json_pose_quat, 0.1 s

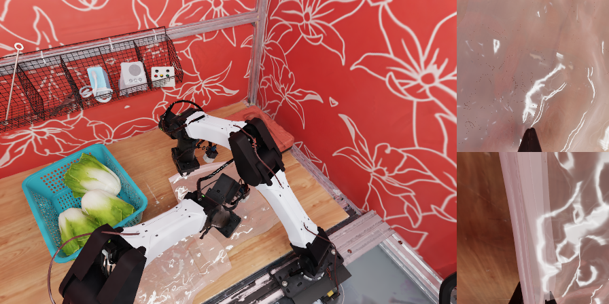R 442 -109 48, 5 17 -98, -100 2 -5, 15. L 221 -170 18, 14 -38 -91, -94 -34 0, 0. Camera -88 2 742, 59 -32 -75, -47 -88 1
{"right": {"position": [0.442, -0.109, 0.048], "rotation": [0.078, -0.699, 0.709, 0.043], "gripper": 0.015}, "left": {"position": [0.221, -0.170, 0.018], "rotation": [0.119, 0.801, -0.561, 0.170], "gripper": 0.000}}

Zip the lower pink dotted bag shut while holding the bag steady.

{"right": {"position": [0.450, -0.094, 0.055], "rotation": [0.103, -0.695, 0.710, 0.042], "gripper": 0.013}, "left": {"position": [0.218, -0.161, 0.005], "rotation": [0.103, 0.808, -0.561, 0.149]}}
